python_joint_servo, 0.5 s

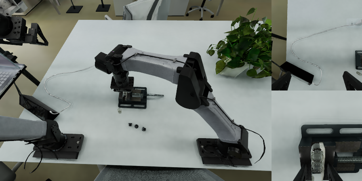R joints 62 143 133 -76 7 63, 250 82 61, 14 0 -99, -3 -100 0, 38. L joints 12 77 98 -83 6 11, 280 395 318, 48 1 -87, 0 -100 -1, 95. Camera -83 5 563, 56 3 -83, 3 -100 -1
right.servo_j([1.087, 2.499, 2.322, -1.333, 0.125, 1.108])
right.gripper.move(0.038)
left.servo_j([0.215, 1.339, 1.715, -1.447, 0.096, 0.199])
left.gripper.move(0.095)

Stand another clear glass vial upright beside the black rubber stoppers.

right.servo_j([1.087, 2.516, 2.361, -1.365, 0.121, 1.108])
right.gripper.move(0.011)
